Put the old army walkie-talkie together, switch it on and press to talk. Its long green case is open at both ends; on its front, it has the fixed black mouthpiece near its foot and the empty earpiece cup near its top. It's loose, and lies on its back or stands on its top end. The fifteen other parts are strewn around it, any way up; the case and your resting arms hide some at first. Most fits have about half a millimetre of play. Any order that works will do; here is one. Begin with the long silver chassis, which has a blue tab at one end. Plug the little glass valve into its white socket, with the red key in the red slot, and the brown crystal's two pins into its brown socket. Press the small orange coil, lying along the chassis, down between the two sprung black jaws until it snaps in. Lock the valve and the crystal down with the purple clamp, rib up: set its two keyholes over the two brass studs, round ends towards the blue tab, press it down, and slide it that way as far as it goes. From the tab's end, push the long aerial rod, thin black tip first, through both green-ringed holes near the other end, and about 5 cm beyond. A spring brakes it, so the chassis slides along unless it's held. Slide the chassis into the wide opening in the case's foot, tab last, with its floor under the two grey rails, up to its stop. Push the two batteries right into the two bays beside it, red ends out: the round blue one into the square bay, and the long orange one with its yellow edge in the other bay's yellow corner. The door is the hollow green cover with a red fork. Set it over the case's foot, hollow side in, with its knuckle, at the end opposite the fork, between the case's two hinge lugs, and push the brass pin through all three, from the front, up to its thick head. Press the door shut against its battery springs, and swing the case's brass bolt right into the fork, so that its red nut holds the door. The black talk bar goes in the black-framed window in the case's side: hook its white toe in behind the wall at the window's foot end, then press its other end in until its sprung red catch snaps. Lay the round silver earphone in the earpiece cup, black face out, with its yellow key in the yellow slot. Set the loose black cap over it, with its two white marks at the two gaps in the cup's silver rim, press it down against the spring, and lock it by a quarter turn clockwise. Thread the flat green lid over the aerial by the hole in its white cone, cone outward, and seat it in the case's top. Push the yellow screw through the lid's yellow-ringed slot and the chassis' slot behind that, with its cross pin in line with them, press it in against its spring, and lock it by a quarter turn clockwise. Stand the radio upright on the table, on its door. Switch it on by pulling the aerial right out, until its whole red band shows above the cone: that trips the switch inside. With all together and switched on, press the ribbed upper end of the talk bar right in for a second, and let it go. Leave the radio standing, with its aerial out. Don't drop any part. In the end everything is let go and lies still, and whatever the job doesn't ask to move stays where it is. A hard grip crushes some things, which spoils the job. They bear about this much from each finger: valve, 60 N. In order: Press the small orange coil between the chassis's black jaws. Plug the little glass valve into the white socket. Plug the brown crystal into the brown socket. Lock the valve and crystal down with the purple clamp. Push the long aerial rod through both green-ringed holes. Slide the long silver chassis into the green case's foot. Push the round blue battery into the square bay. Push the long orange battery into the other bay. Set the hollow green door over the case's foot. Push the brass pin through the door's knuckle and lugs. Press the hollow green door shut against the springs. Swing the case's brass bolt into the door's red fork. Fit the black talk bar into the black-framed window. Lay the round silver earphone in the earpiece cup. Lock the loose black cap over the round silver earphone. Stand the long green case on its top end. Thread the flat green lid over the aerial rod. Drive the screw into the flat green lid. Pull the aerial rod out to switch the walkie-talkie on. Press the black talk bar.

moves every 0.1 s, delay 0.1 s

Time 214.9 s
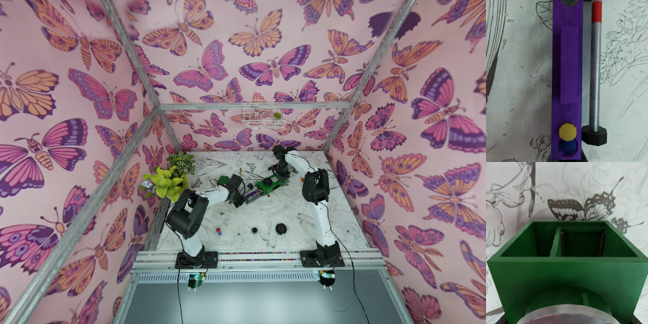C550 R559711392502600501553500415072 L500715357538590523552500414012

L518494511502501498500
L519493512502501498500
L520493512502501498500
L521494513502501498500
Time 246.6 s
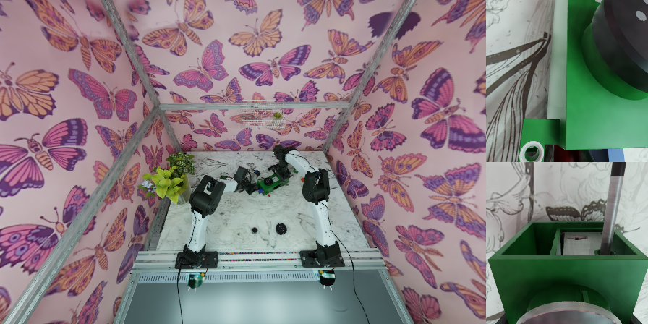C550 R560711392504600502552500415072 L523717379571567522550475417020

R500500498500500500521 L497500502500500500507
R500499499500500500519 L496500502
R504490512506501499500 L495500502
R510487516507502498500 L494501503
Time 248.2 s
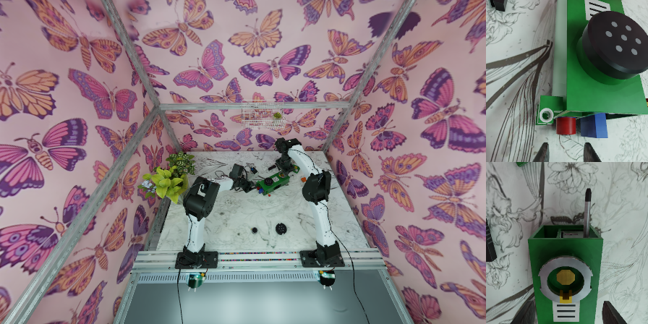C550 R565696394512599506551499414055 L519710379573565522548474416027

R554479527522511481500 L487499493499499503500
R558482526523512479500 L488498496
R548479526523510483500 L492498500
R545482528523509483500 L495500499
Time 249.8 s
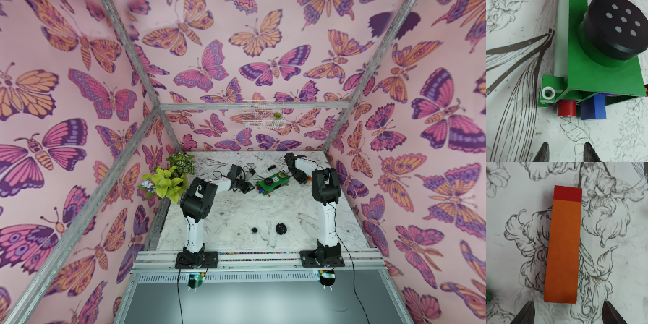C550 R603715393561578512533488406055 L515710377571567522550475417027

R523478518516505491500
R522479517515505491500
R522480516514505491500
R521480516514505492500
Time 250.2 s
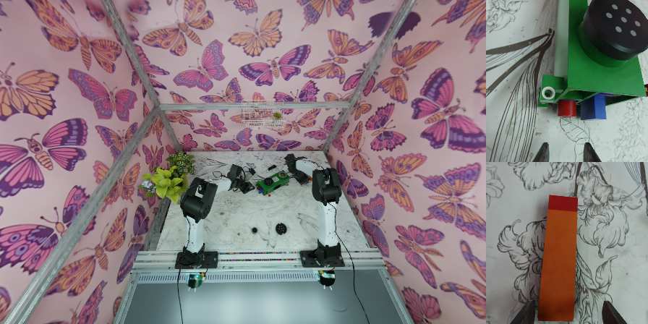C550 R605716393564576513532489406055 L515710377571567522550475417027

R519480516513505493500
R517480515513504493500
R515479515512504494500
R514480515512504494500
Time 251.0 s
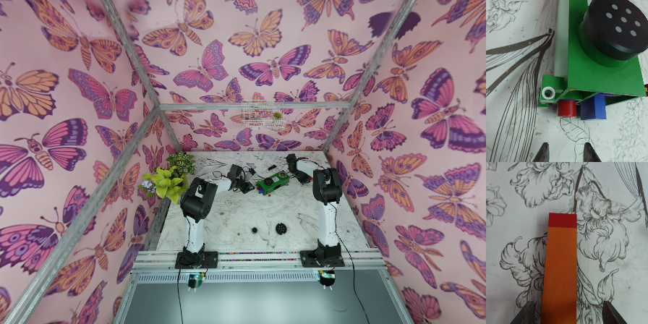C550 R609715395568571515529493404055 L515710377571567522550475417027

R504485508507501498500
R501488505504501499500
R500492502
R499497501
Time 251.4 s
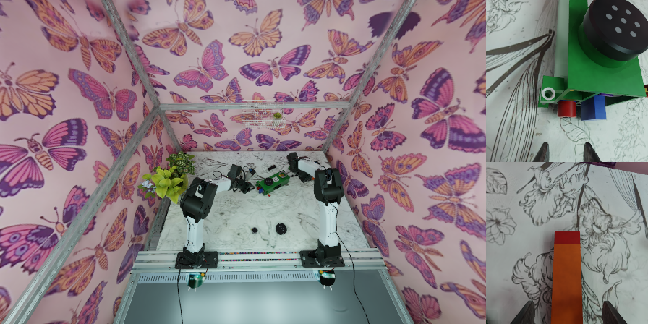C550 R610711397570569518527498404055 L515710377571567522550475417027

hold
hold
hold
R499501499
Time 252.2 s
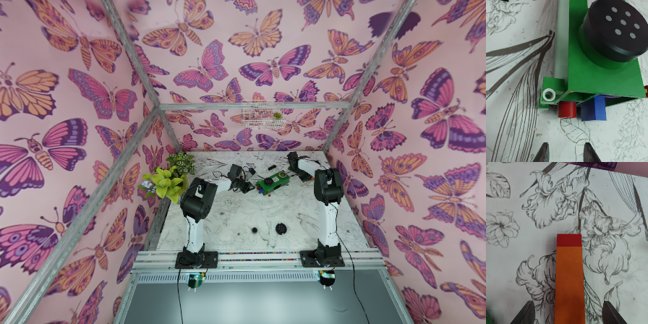C550 R610711397570569518527498404055 L515710377571567522550475417027

R499501500
hold
R506508502
R513513503
R514514503
R515518502
R512521501
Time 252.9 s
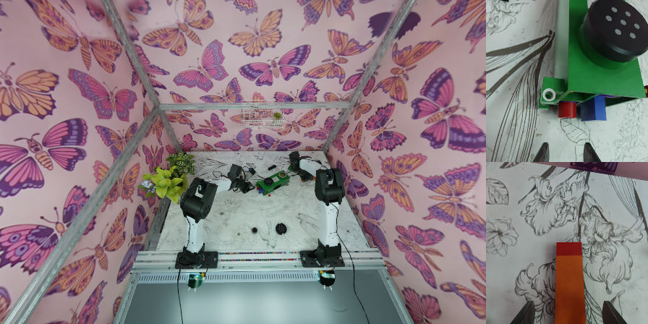C550 R614711398571569518525499403055 L515710377571567522550475417027

R509522502498497501500
R507522501498497501500
R507522500497498501500
R506521501497498501500
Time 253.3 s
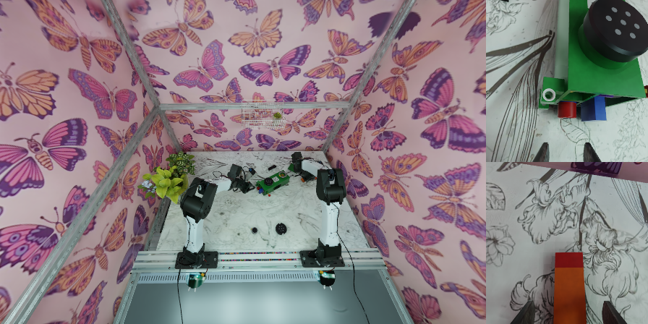C550 R617713399570568519526500404055 L515710377571567522550475417027

R507522500497498501500
R507524499496498501500
R506525498496499501500
R503524498496499501500
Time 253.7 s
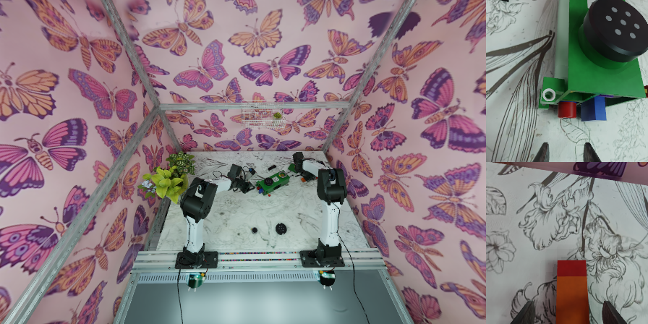C550 R619713400570568520527501404055 L515710377571567522550475417027

R501524497495499501500
R501524496495498501500
R501524496495498501500
R501524496495499501500
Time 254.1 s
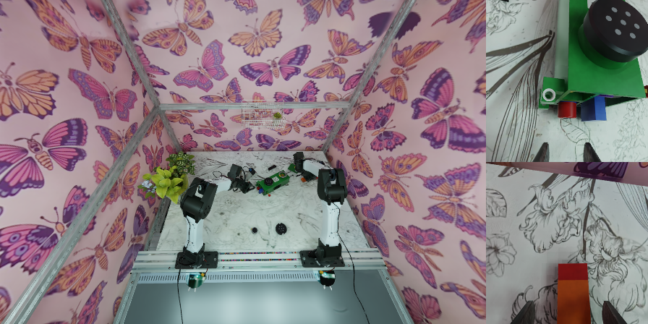C550 R619714400570568521527502404055 L515710377571567522550475417027

R501523495495499501500
R501521495495499501500
R500514496497499501500
R500505499
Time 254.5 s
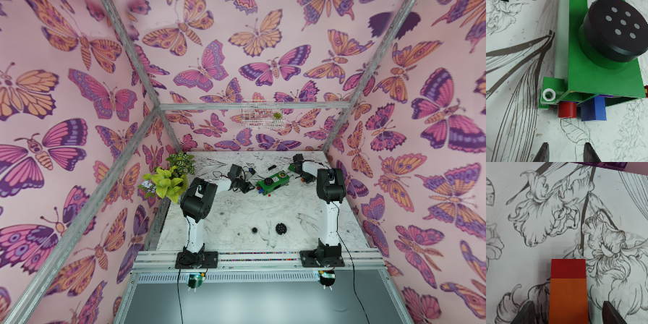C550 R619720398570569518528497404055 L515710377571567522550475417027

hold
R500498501
R500498500
hold
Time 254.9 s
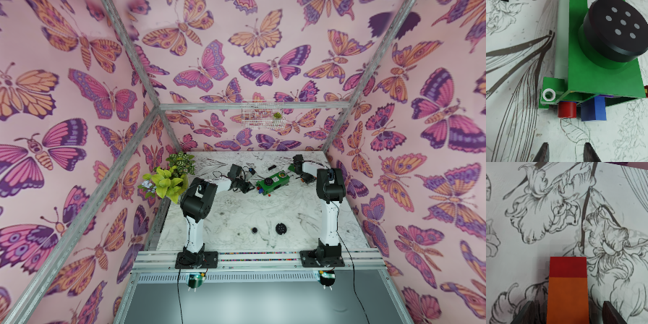C550 R619720399569570519528498404055 L515710377571567522550475417027

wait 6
R499498500500500500460
R498498501500500500460
R498498501500500500464
R498498501500500500472
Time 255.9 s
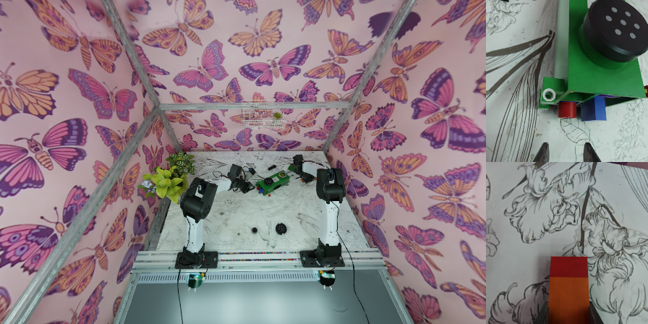C550 R619720399569570519528498404029 L515710377571567522550475417027

R498498501500500500472
R498498501500500500472
R498498502
R498498502
R499498502
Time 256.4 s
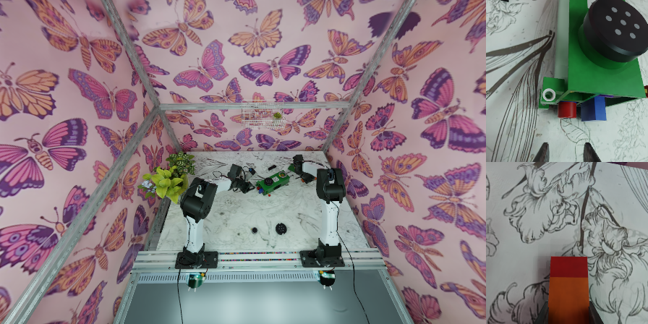C550 R619720398569570518528497404029 L515710377571567522550475417027

R499498502
R500499502
R500499502
hold
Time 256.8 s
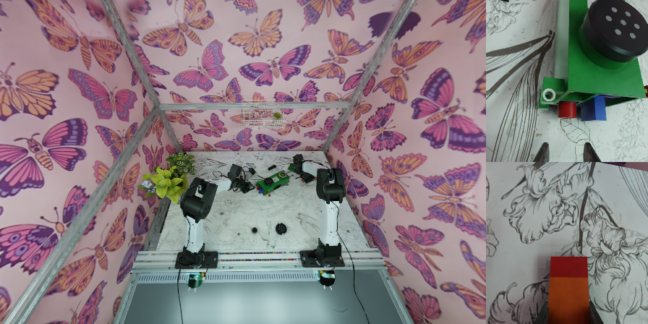C550 R619719398569570518528497404029 L515710377571567522550475417027

hold
hold
R495486501501497498490 L494488484502503498510
R491473501501494496490 L488475468504507497510
R483460501502488492490 L482463453505510495505
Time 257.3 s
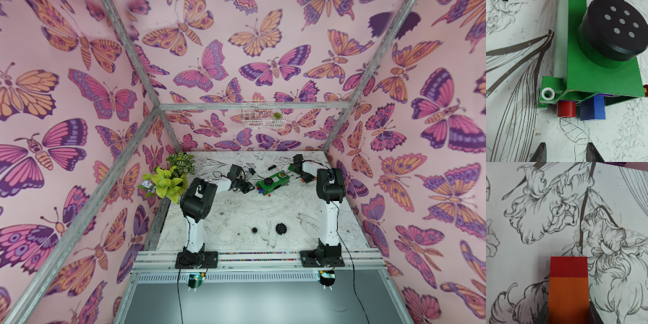C550 R619719399569570518528497404029 L514709373572567521548475416036

R476448501504484489490 L481452450508512494500
R472441501505480485490 L480453449508513494500
R472441504507479483490 L480461445506513495500
R473445504507479481490 L479467442504514496500
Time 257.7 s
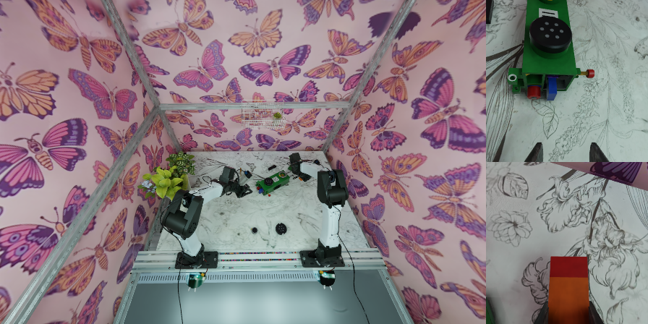C550 R609707399570564533546496411029 L509692360578559520538481409037

R474447504507479480490 L479469440503514496500
R474447505507479481490 L485481456501511498500
R474445506508480481490 L491495470498507499500
R482453506508485485490 L495507482496504501500
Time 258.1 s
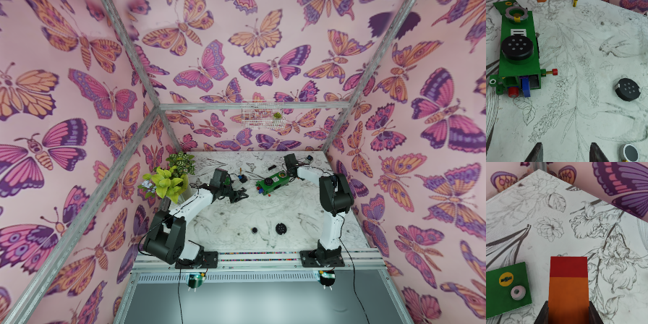C550 R599696399568552551564491424029 L505681349583554516528486405037

R482454505508486486490 L496511487495503501500
R480454504508485485490 L496509489496502501500
R483460502507487488490 L496508490497502501500
R479455503509486488490 L497507492
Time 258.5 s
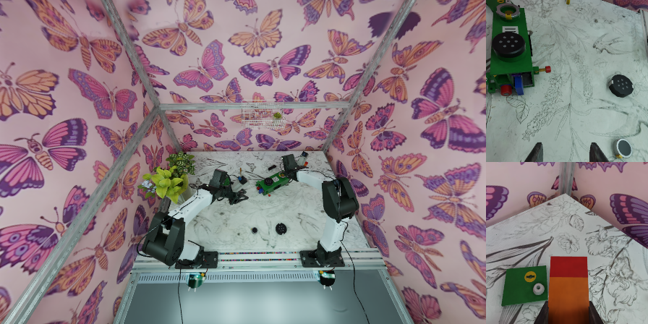C550 R593687400564542564575484435029 L504683347582555513526484405037

R477451503509484487490 L498503495
R481457502508487489490 L499500498
R478454502509485488490
R475452502510484488490
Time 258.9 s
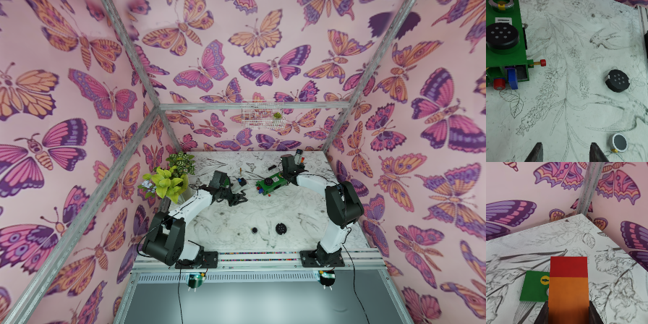C550 R587679401559535573581479445029 L503685346582556512525482405037

R480461500508487490490
R476462499509484490490
R474464497509482489490
R471469491509478487490
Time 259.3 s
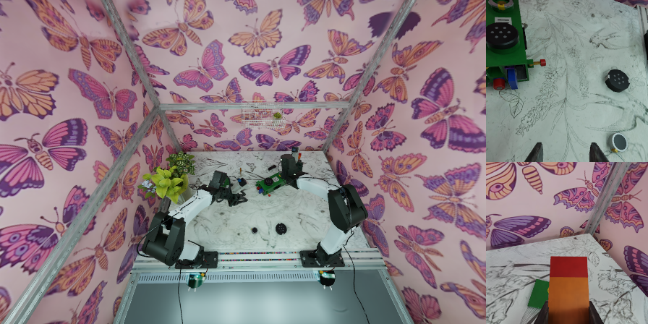C550 R581672401550526583585469458029 L503684345582556512525483405037

R467471489511476486490
R468476486512476485490
R468479484513476485490
R469481482514476485490
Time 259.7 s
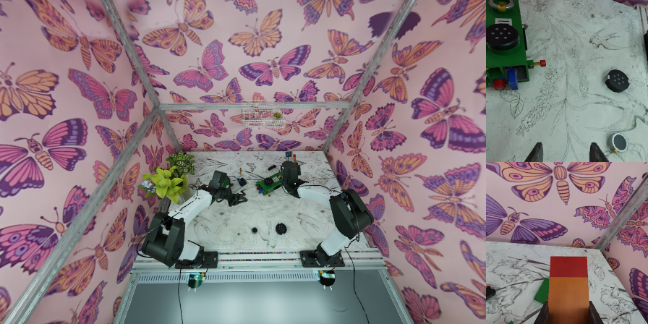C550 R573673396534518592586455477029 L503684345582556512525483405037

R469479481515475486490
R469478480516475486490
R469476479516475486490
R468476478516475487490
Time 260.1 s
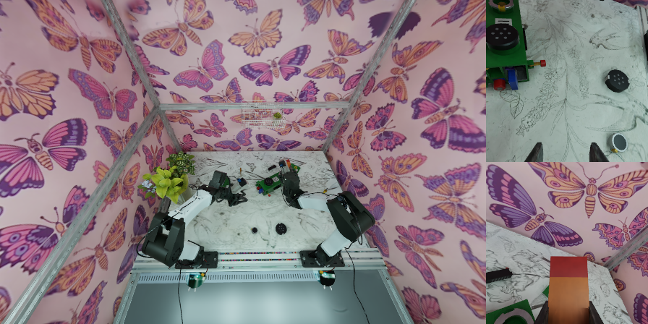C550 R566677391515512598581441495029 L503684345582556512525483405037

R468476477516475487490
R468477476516475487490
R467479474516475486490
R467480473516474486490
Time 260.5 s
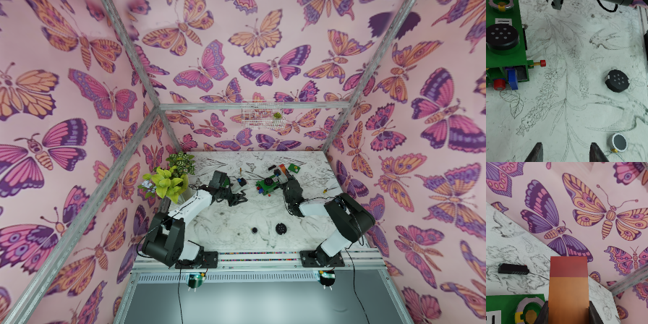C550 R559679385495507600570429509029 L503684345582556512525483405037

R467481473516474486490
R468482473516474487490
R467483472515474486490
R467486470515474486490
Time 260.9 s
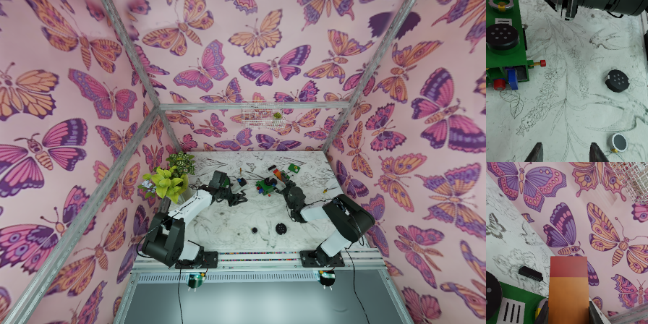C550 R551681378474505596555419519029 L503684345582556512525483405037

R467488469514474485490
R467489468514474486490
R468490468514474486490
R468489467514474486490
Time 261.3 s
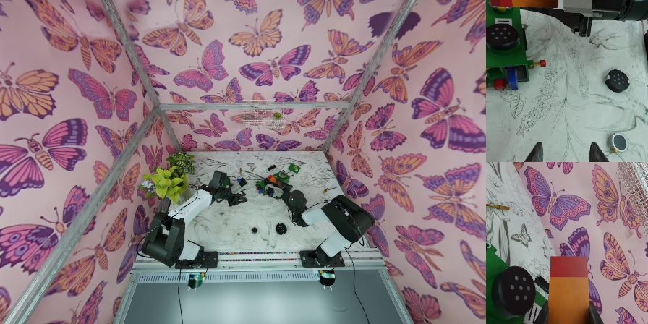C550 R543684372454507588536410526029 L503684345582556512525483405037

R469490467514474485490
R469490466513473485490
R470495466512474484490
R471500465511474484490
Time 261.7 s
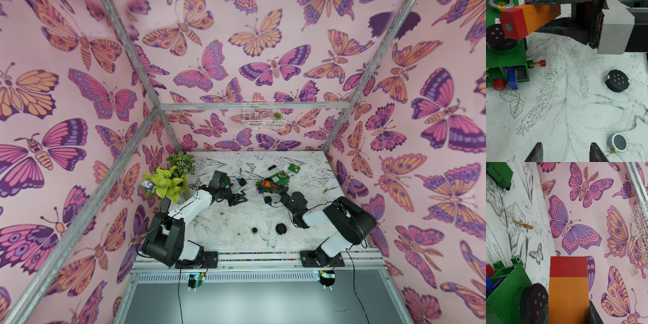C550 R535684365437510577516405525029 L503684345582556512525483405037

R471504464510474483490
R473504466509475484490
R476501469509477486490
R478498474509480489490
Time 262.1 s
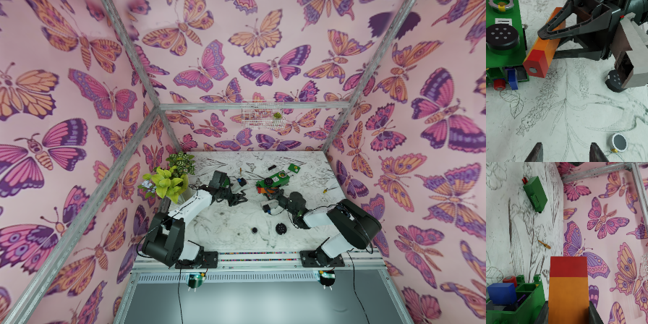C550 R528689357424520562494403523029 L503684345582556512525483405037

R483494481508485493490
R485492484507487495490
R487490485507488497490
R487488486508488498490
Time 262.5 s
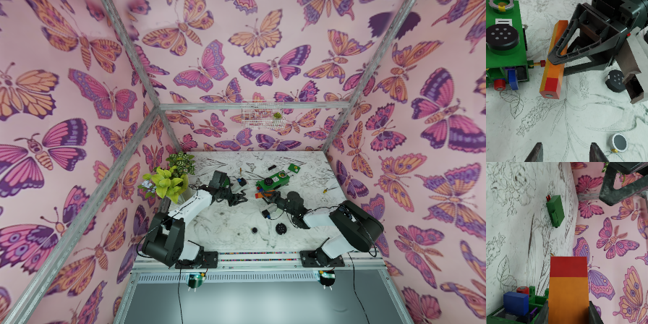C550 R525692353420527555482404521029 L503684346582556512525483405037

R487488486508488498490
R487488486507489498490
R487487486507489498490
R488486487507490499490
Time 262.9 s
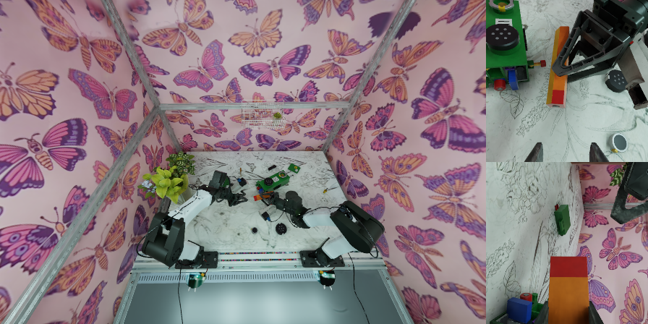C550 R523693351419530549476405518029 L503684346582556512525483405037

R491486490507491501490
R492485492506493502490
R493484493506494503490
R494484494506495504490
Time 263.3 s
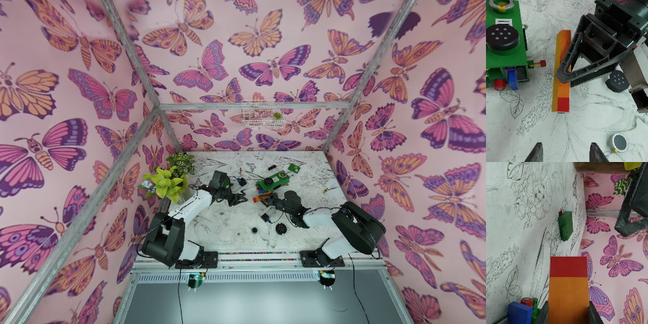C550 R522694350418532547473405517029 L503684346582556512525483405037

R494483494506495504490
R493483494506495504490
R494483495506495504490
R496487497504497504490
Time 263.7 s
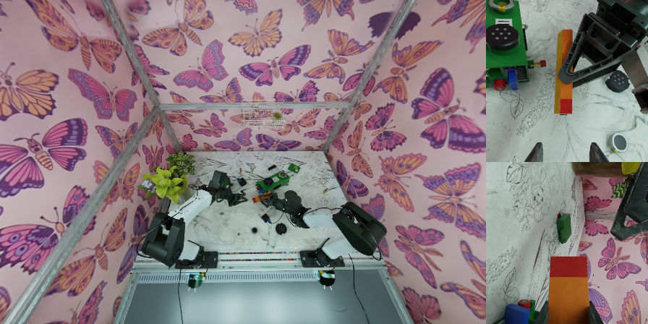C550 R521691348416530545474405514029 L503684346582556512525483405037

R498492499503498502490
R499496500
hold
hold
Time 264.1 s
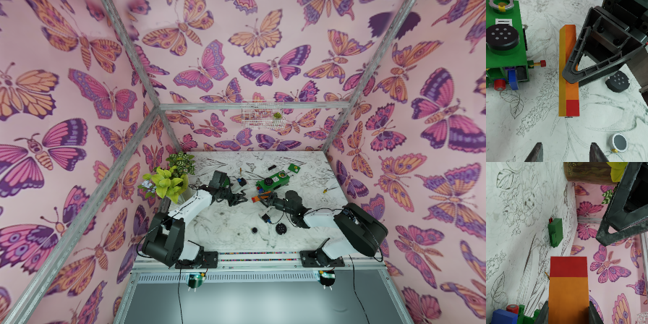C550 R520689348414527544475404511029 L503684346582556512525483405037

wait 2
L508505500499499499500
L515509499
L515510500498499500500
L516511502
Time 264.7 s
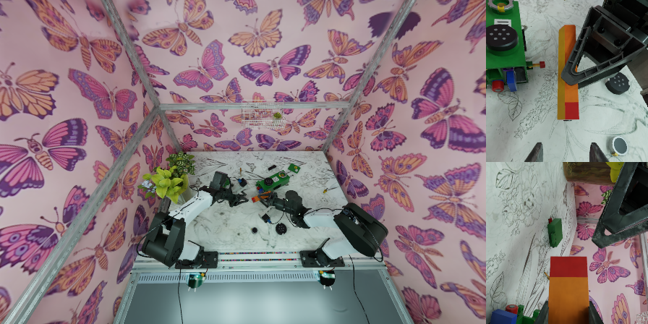C550 R520689348414527544475404511029 L506685344583554512525482405037

L514512505498498501500
L514514504498498501500
L511513503
L509512503
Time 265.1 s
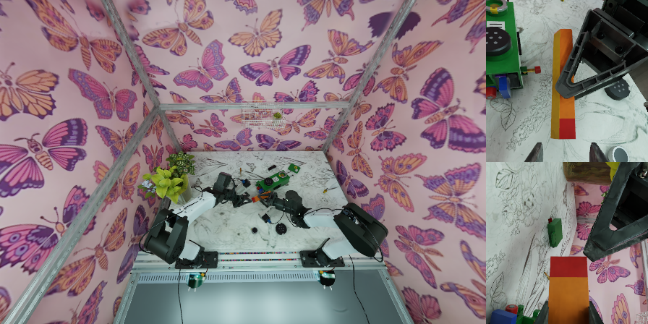C550 R520689348414527544475404511029 L510687345583554512525481405037

L509511504
L510512503
L510512503
L509512503
